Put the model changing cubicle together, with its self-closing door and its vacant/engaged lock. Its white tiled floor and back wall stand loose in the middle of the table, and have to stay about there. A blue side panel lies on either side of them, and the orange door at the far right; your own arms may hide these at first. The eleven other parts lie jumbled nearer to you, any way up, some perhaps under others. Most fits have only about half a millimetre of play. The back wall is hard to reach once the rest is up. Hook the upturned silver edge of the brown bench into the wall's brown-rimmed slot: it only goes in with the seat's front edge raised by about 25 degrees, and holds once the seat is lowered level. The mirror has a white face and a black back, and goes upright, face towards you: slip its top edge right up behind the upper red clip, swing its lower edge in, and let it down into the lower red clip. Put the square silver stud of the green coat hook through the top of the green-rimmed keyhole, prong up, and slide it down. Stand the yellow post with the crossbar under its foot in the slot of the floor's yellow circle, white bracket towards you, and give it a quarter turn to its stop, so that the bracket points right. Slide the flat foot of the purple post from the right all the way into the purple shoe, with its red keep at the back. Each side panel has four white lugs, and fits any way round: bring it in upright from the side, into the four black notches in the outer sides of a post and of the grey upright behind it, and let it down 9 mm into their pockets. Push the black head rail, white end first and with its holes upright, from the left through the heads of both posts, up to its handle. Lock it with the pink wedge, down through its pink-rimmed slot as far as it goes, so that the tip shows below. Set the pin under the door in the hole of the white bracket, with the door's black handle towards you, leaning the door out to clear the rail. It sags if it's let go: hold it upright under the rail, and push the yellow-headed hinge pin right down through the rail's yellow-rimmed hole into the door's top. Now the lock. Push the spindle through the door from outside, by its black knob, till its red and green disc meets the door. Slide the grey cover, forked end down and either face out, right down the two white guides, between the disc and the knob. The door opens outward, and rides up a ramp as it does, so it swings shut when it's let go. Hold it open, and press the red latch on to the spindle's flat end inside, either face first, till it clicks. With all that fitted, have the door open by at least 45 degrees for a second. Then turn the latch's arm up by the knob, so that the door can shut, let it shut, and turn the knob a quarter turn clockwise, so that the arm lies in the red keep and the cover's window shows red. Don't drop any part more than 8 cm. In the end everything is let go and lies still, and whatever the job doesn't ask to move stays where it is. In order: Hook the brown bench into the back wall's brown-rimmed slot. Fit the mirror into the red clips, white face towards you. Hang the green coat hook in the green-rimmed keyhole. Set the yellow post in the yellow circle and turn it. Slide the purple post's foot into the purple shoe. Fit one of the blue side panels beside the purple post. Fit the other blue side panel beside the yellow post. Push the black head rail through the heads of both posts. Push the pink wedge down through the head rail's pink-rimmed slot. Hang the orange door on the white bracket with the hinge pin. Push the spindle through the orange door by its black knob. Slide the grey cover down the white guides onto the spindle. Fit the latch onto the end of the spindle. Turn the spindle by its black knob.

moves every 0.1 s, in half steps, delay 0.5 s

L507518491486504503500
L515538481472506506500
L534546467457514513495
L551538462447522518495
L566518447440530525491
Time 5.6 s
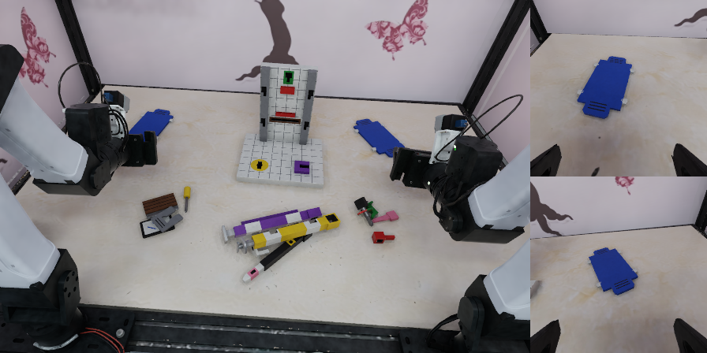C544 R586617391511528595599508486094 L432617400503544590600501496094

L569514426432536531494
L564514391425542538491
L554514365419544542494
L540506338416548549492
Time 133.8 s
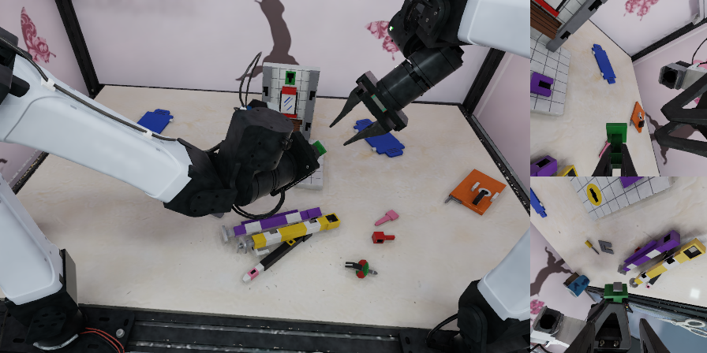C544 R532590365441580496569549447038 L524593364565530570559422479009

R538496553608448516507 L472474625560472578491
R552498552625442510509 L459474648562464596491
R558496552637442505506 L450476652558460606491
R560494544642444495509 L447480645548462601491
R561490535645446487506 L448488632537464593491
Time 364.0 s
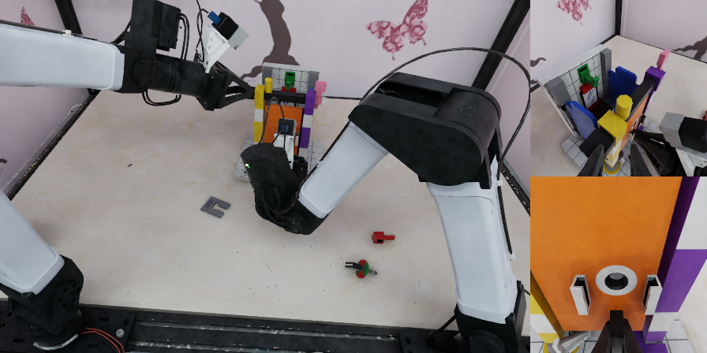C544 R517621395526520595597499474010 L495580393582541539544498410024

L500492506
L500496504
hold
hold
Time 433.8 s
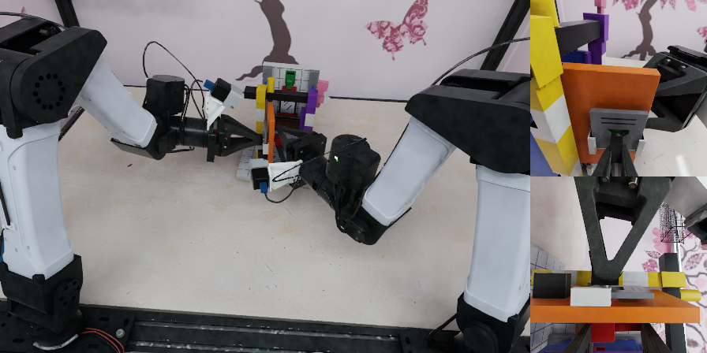C544 R511602390448492585503400492040 L499604386598517504504496400010

R494498498
R494498498
R494498498
R494500498
R492500499
R488500499
R484498499
R482498497
R482498497
R482500497
R482500495500494500490
R484500495500492500490
R484500497500492502490 L504502498
R484500495500492502490 L504502498
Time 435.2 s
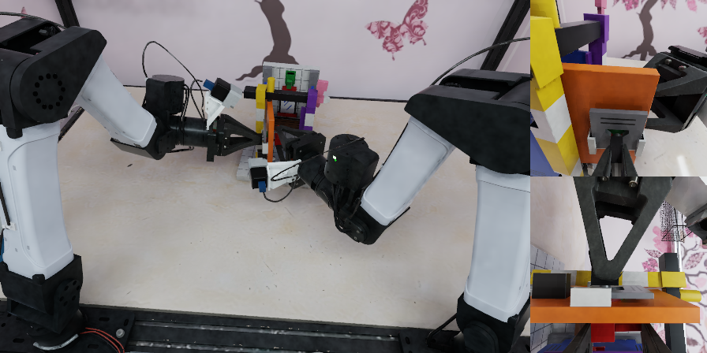C544 R511602390449492585503400492040 L499603386598517504505496400010

R484500495500492500490 L504502498
R484498495500492502490 L504502498
R482500495500492500490 L504502498
R484500495500492500490 L504502498
R484500495500492502490 L504500498
R484500495500492500490 L504502498
R482498495500492502490 L504502498
R480500496500492500490 L504502498
R478500496500494500490 L504502498
R475500494500492502490 L504502498
R471498492500492502490 L504502498
R471498492502492502490 L504502498
R473500492502492502490 L504502498
R473500492502490502490 L504502498
R473498492502488502490 L504502498
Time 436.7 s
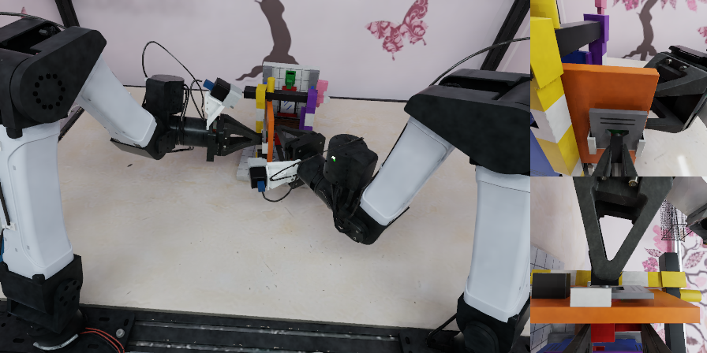C544 R511602390449492586503400492040 L499603386598517504505497400010

R473500492502488502490 L504502498
R473500492502488502490 L504502498
R473500492502488502490 L504502498
R473500492502488502490 L504502498
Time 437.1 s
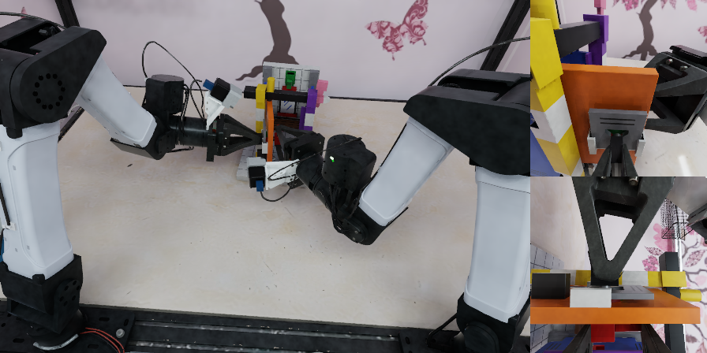C544 R511602390451492587502400492040 L499603386598517504505497400010

R473498492502488502490 L504502498
R473500492502488502490 L504502498
R473498492502488502490 L504502498
R473500492502488502490 L504502498
R473500492502488502490 L504502498
R471498490502486502506 L504502498
R469498490502482502500 L504502498
R469498490502480502500 L504502498
R469498490502478502500 L504502498
R471498490502478502500 L504502498
R473498492502476502500 L504502498
R473500492502478502500 L504502498
R473500490502478502500 L504502498
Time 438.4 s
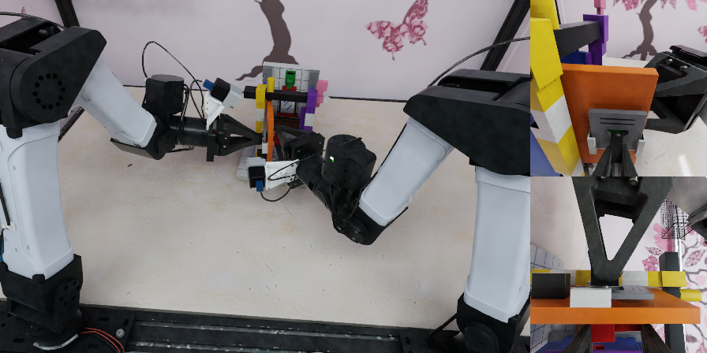C544 R511602390451492587502400492040 L499603386598517504505497400010

R473500490502480502500 L504502496
R473500490502480502500 L504502496
R473500490502482502500 L504502496
R473500490502482502500 L504502496
R473500490502482502500 L504502496
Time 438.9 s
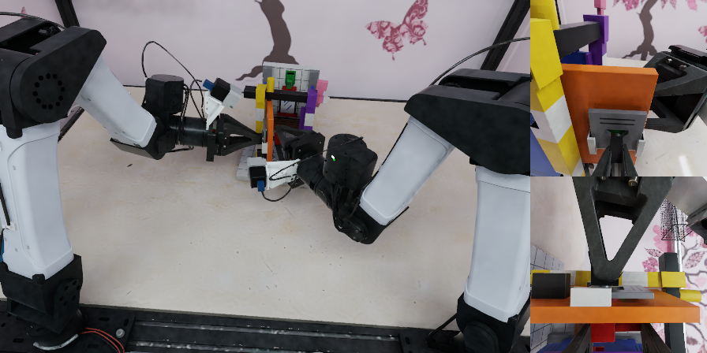C544 R511602390449492586503400492040 L499603386598517504505498400010

R473500490502482502500 L504502498
R473500492502482502500 L504502498
R473500492502482502500 L504502498
R473500490502482502500 L504502498
R473500490502482502500 L504502498
R473500492502482502500 L504502498
R475496492502484506500 L504502498
R475494492503486508500 L504502498
R475494492501486512500 L504502498
R475494492501488514500 L504502498
R473496490501488514500 L504502498
R473498490501488512500 L504502498
R473498490503488510500 L504502498
R475498490503488508500 L504502498
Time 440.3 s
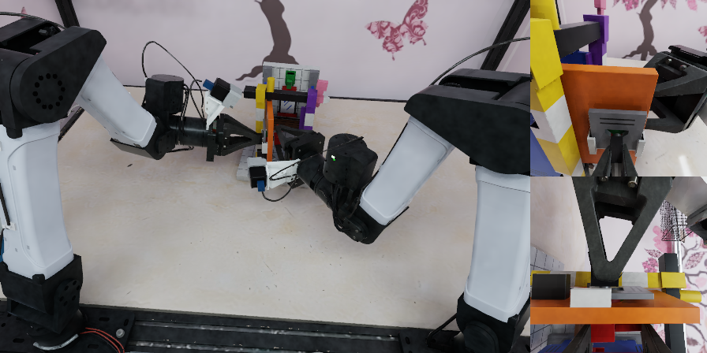C544 R511602390449492586503400492040 L499603386598517504505497400010

R475498490500490506500 L504502498
R475498490500490506500 L504502498
R477498490500490506500 L504502498
R477498490500490506500 L504502498
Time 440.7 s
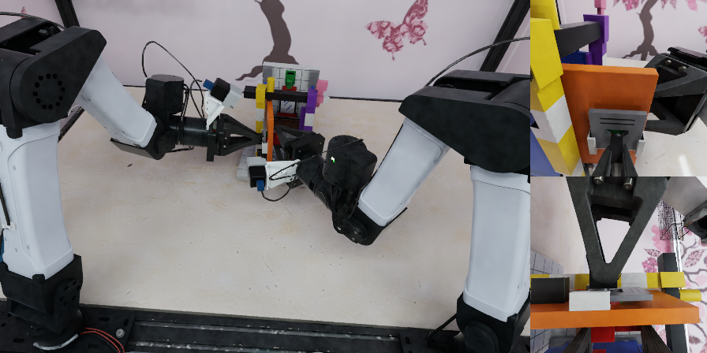C544 R510602390449490585506400492040 L499603386598517504505497400010

R477498492500490506500
R477498492500490506500
R477498492500488506500
R477498492500488506500
R477498492500488506500
R477498490500488506500
R477498490500488506500
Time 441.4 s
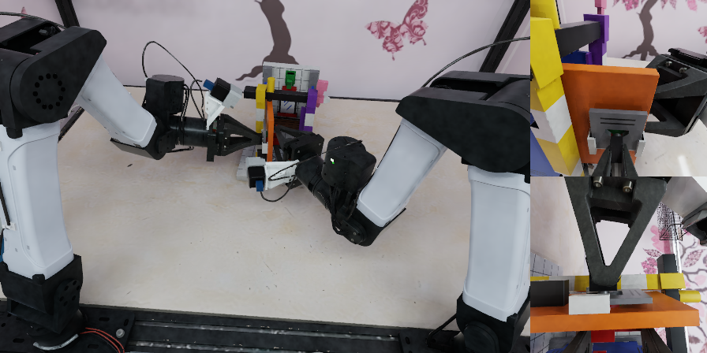C544 R510602390449490585507401492040 L499603386598517504505497400010

R477498492500488506500
R483500493500492504500
R488500495500494504500
R494500496500496502500
R500502498
R504500500500498500500
R506500500
R506500500
R506500500
R506500500
R506500500
R506500500
R506500500
R506500500
R506500500
R506500500
R506500500
R506500500
R506500500
R506500500
R506500500500500500514
R506500500500500500512
R506500500500500500508
R506502500
R506502500
R506502500
R509498491
R513496483500500504500
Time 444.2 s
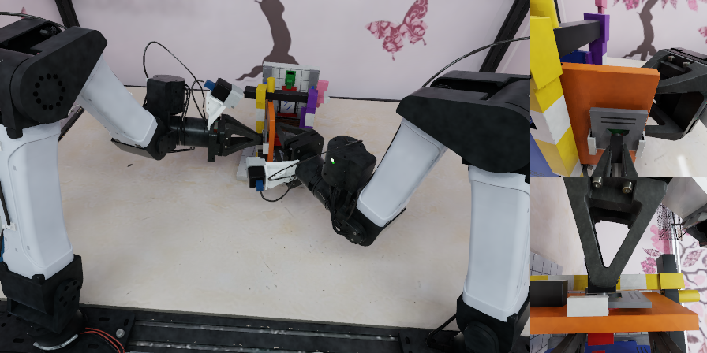C544 R510602390449490586506401492052 L500604386598517504505496400010

R523498466
R531498454
R538492447502502504500
R544484450506504506500
R553470482509514509500 L494500500
R557462512513522511500 L494500500
R550460526513526513500 L496500500
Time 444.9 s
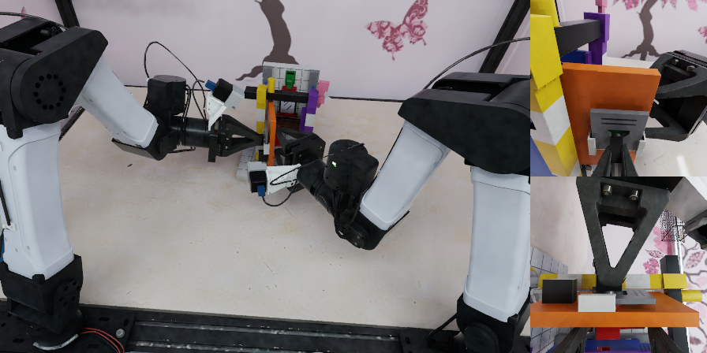C544 R511604387447493585505400494052 L500604385598517504505496400010

R550464528513526511500 L496500500
R550466528511526511500 L496500500
R550466530511526511500
R546468527511524509500
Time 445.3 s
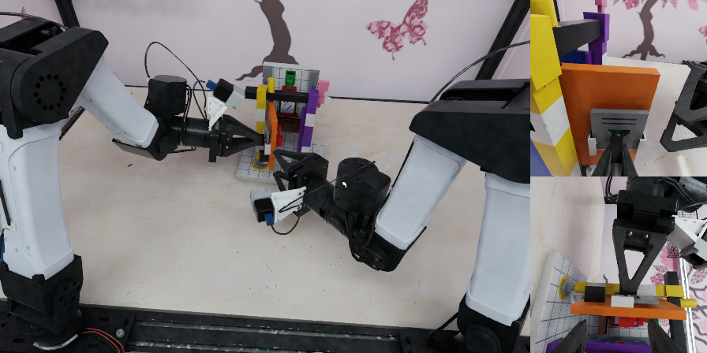C544 R509607376439498579502400498052 L500604386598517504505496400010

R540474525509522507500
R529482518506518506500
R519488511504512504500
R510492505504506504500
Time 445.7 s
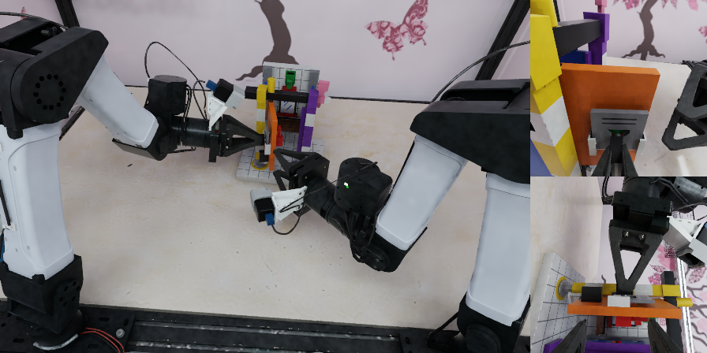C544 R510606376439496579503400497052 L500604386598517504505496400010

R504492502
R500492500
R498492498
R498492498
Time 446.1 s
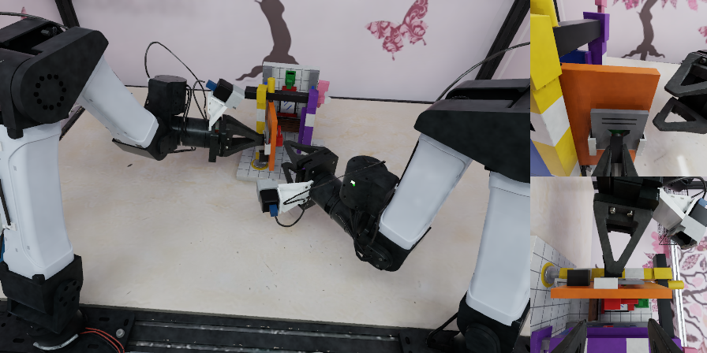C544 R514603378446492584505400494052 L500604386598517504505496400010

R498492498
R498492498
R498492498
R498492498
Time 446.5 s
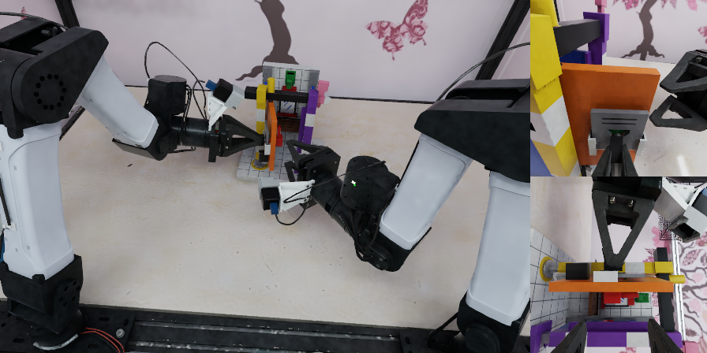C544 R516604379448492585505400494052 L500604385598517504504496400010

R498492498
R498492498
R500518500484490501500
R502546504466482501500
R529572512434478507500
R547610514402474506500
R571622505377476514505
R579624490361478525505
R586602469351480542500
R588584451346484554500
R593546433345488572500
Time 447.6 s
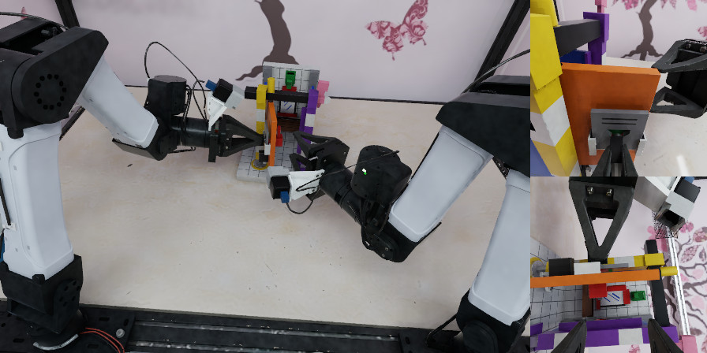C544 R520600382445493583513401500052 L500604385598517504504496400010

R598510418344494586500
R600472414357498595500
R595444410368502603500
R578446422394504586500
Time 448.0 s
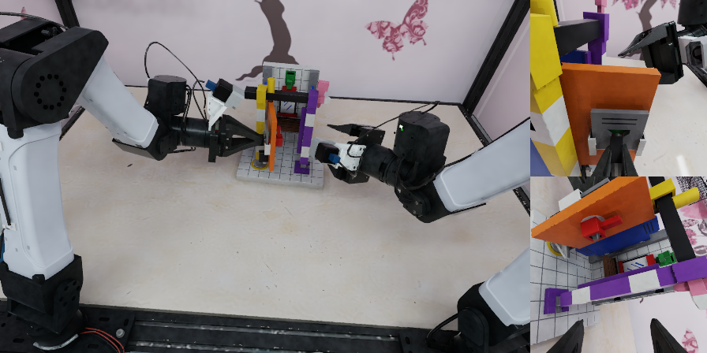C544 R537605389441516579528412539056 L500604385598517504504496400010

R555456436419506570500
R511488441436498551500
R482516447445492538500
R475526456452490530500
